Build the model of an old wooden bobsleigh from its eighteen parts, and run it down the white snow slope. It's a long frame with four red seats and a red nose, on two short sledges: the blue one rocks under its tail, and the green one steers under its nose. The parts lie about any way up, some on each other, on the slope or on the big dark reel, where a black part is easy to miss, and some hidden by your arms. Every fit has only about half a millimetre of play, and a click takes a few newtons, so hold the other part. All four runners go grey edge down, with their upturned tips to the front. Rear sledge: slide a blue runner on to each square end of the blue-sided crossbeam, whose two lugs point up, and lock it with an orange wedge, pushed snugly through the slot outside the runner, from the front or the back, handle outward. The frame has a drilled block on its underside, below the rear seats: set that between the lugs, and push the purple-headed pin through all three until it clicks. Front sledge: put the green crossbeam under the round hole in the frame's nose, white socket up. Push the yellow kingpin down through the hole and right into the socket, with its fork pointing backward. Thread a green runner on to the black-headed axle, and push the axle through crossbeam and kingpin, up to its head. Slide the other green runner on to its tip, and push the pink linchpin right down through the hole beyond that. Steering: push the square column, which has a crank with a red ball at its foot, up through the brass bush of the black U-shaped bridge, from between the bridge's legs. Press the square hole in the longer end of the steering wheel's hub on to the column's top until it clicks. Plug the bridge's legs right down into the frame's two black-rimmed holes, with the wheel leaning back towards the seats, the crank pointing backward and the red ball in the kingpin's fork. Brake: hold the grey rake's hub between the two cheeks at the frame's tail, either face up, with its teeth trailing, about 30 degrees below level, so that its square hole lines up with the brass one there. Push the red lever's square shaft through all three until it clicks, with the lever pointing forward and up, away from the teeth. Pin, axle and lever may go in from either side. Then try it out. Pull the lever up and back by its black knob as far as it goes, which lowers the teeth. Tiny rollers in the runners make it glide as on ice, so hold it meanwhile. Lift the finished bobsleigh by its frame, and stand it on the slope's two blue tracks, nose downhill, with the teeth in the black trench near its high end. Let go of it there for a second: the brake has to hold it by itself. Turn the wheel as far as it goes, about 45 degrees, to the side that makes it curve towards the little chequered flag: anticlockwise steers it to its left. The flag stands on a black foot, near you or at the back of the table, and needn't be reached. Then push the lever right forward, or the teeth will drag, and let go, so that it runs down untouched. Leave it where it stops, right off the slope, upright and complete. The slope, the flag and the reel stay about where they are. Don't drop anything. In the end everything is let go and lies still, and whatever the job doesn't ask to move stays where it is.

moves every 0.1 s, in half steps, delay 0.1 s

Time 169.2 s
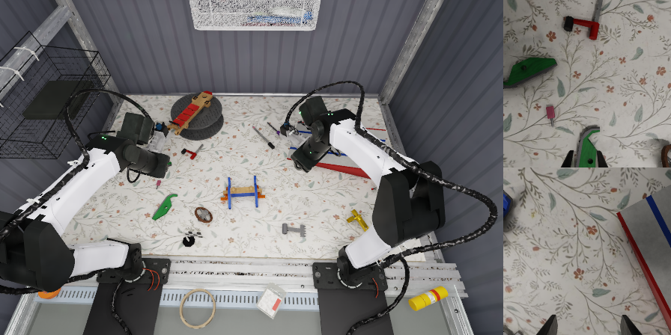C556 R538677373486596525573493568048 L431675368512590541596500472017

R586510488502554500500
R583510484502554500500
R581510484504554500500
R579512482504554500500
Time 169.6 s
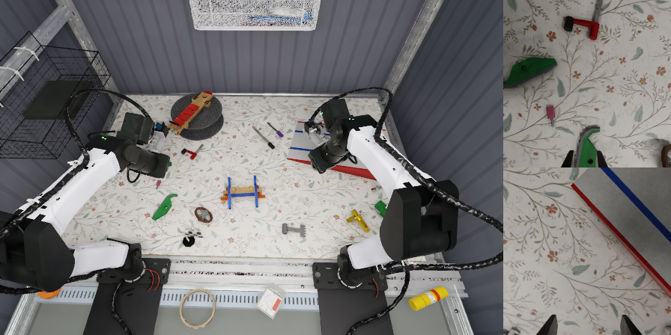C556 R550675371492595529587492549048 L431675368512590541596500472017

R579514478504554502500
R577514476506554502500
R575514475506556502500
R571514475508554500500
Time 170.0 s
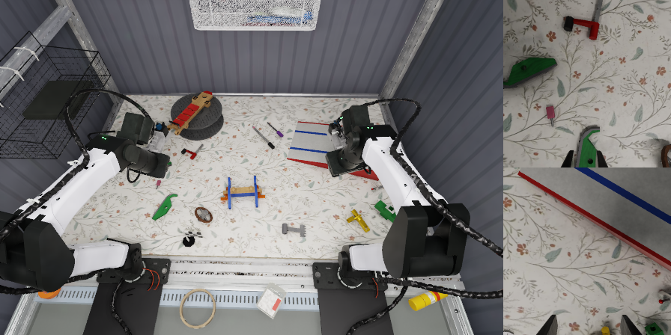C556 R564675366501594533598492520048 L431675368512590541596500472017

R571516475508554500500
R571518473508554500500
R569518471508556502500
R567516471510554502500
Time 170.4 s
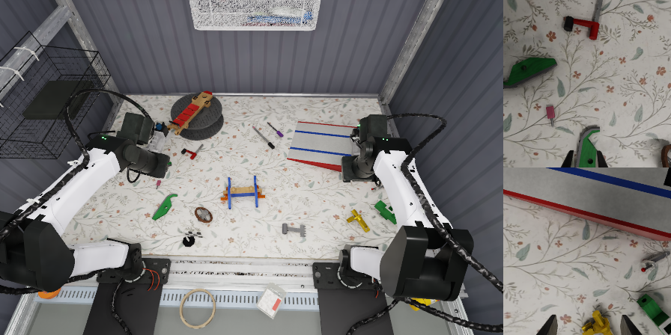C556 R573675361508593535600493497048 L431675368512590541596500472017

R563516469510554500500
R561518467510554500500
R558520465510554500500
R560520463512556499500
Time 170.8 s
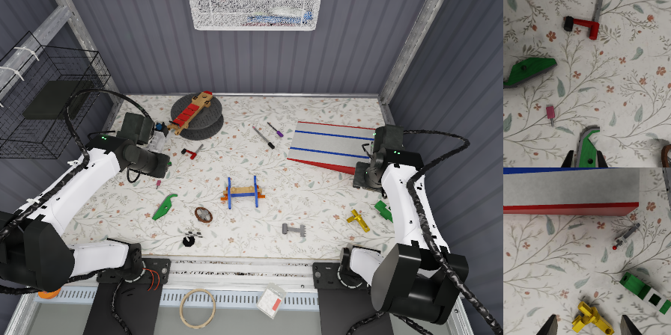C556 R582675354517592536595494470048 L431675368512590541596500472017

R558520461512554497500
R556520461512554497500
R552520460512554497500
R550522460512554497500
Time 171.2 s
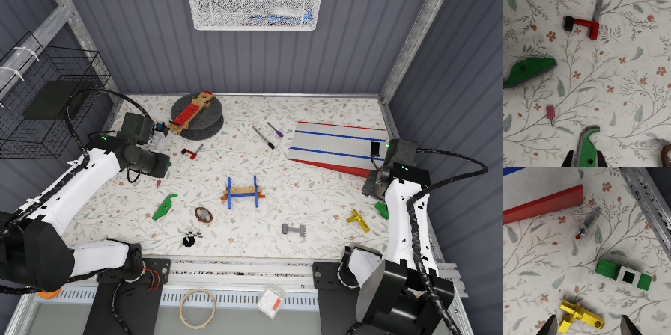C556 R591677345527590535582497443048 L431675368512590541596500472017

R546526464512550497500
R545528470512546497500
R538536488508532496500
R532540503506520496500
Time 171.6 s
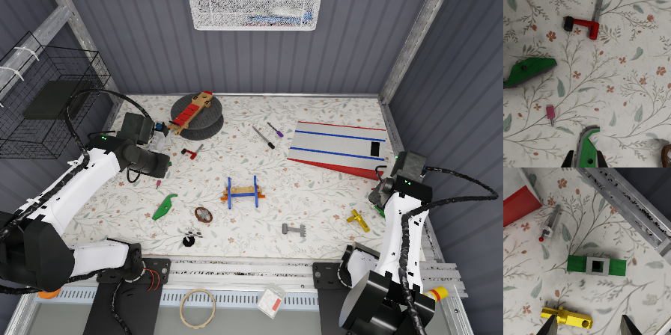C556 R596680338535588532567500425048 L431675368512590541596500472017

R527538513504512496500
R527532515504510496500
R523528517504506496500
R521522515504506496500
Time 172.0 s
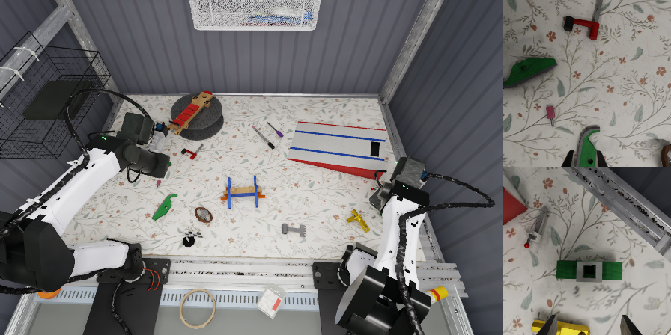C556 R598684338537588531563501422048 L431675368512590541596500472017

R519522513504504496500
R517522511504504496500
R517526511
R514526509
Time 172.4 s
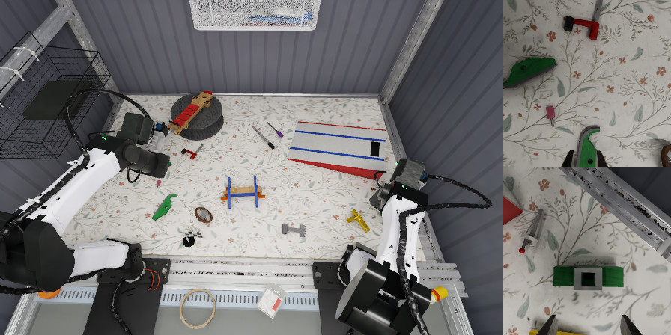C556 R599686339538587531562501421048 L431675368512590541596500472017

R514522509
R512516509
R510514510
R510514508
